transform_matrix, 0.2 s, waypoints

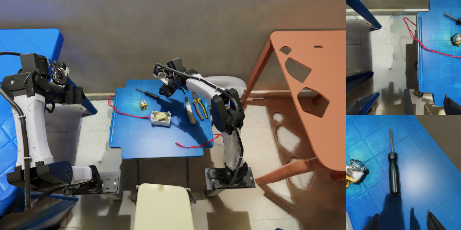R 456 -6 98, 35 50 -79, 82 -57 0, 50. L 275 351 299, 46 -1 -89, -1 -100 0, 92. Camera -159 -20 910, 49 -3 -87, -4 -100 1
right matrix: 0.451 0.823 0.346 0.456 0.654 -0.569 0.500 -0.006 0.608 0.001 -0.794 0.098; gripper: 0.050
left matrix: 0.888 -0.012 0.460 0.275 -0.010 -1.000 -0.007 0.351 0.460 0.002 -0.888 0.299; gripper: 0.092

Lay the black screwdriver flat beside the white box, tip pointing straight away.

right matrix: 0.380 0.860 0.341 0.466 0.666 -0.510 0.545 0.015 0.642 0.020 -0.766 0.102
